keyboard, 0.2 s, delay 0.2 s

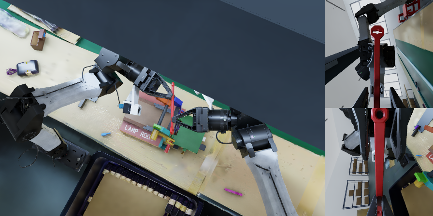R 39 722 171, -97 23 6, 24 95 18, 8. L 20 716 241, 80 -8 -59, 22 96 16, 34. Camera 1053, 0 96 27, 100 0 0

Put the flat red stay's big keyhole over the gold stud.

R> x8 L> d1 s1
